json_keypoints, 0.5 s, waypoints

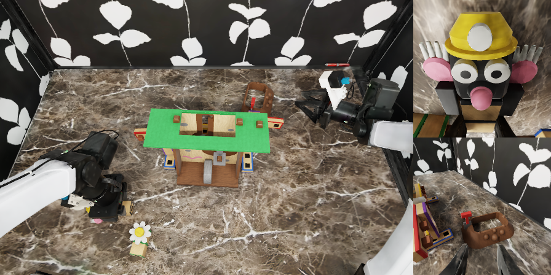R 487 -256 132, 57 79 -21, 81 -59 -1, 35. L 215 229 33, 0 -15 -99, 100 2 0, 31. Camera 1 5 712, 53 1 -85, 0 -100 -1
{"right": {"points": [418.3, -351.2, 157.6, 464.9, -240.1, 132.8, 509.2, -272.3, 132.2]}, "left": {"points": [214.4, 247.2, 151.4, 240.6, 229.9, 32.7, 189.4, 228.9, 32.6]}}

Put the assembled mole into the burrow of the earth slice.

{"right": {"points": [418.4, -351.3, 157.6, 464.9, -240.1, 132.7, 509.4, -272.4, 132.2]}, "left": {"points": [211.7, 243.4, 196.6, 225.5, 226.7, 78.2, 205.5, 227.4, 77.5]}}
